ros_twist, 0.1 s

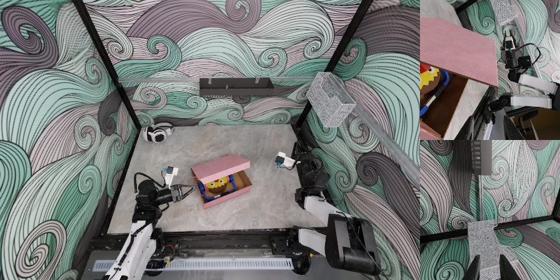R 356 -335 287, 96 2 28, -28 1 96, 20. L 187 140 204, 33 -94 -6, -42 -20 89, 30. Camera -128 62 890, 65 0 -76, -1 -100 -1

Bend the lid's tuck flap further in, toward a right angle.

right_twist: {linear: {x: 0.000, y: 0.011, z: 0.005}, angular: {x: 0.01, y: -0.01, z: 0.05}}
right_gripper: {position: 0.020}
left_twist: {linear: {x: -0.014, y: -0.005, z: 0.000}, angular: {x: -0.11, y: 0.24, z: 0.04}}
left_gripper: {position: 0.030}
